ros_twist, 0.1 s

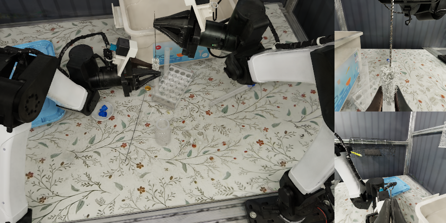R 366 -49 282, 29 95 13, 96 -29 3, 1. L 372 -34 121, 1 -100 1, -100 -1 0, 14. Camera -141 8 711, 54 -8 -84, -14 -99 0

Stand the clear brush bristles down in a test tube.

right_twist: {linear: {x: 0.001, y: 0.002, z: -0.083}, angular: {x: 0.00, y: 0.00, z: 0.00}}
right_gripper: {position: 0.000}
left_twist: {linear: {x: 0.000, y: 0.000, z: 0.000}, angular: {x: 0.00, y: 0.00, z: 0.00}}
left_gripper: {position: 0.006}
